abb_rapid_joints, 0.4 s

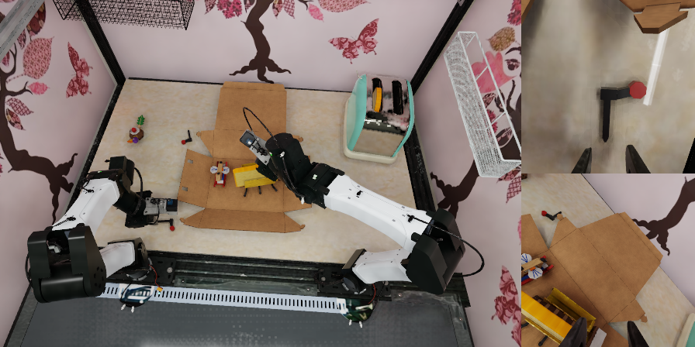R joints 51 74 56 -14 21 -26, 292 -32 230, 77 40 -50, 64 -55 54, 32. L joints 12 63 31 -59 14 94, 142 290 36, 3 -25 -97, -99 -11 0, 27. Camera -184 -35 915, 50 1 -87, 6 -100 2
T_ROB_R: MoveAbsJ [51.4,74.3,56.5,-14.3,20.9,-25.6], vmax, fine, tool0;
T_ROB_R: g_MoveTo 32.1;
T_ROB_L: MoveAbsJ [11.5,63.3,31.1,-59.0,14.3,93.9], vmax, fine, tool0;
T_ROB_L: g_MoveTo 26.8;

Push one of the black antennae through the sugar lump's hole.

T_ROB_R: MoveAbsJ [51.4,74.3,56.5,-14.3,20.9,-25.5], vmax, fine, tool0;
T_ROB_R: g_MoveTo 32.5;
T_ROB_L: MoveAbsJ [9.2,65.2,29.2,-54.5,14.4,91.2], vmax, fine, tool0;
T_ROB_L: g_MoveTo 26.4;
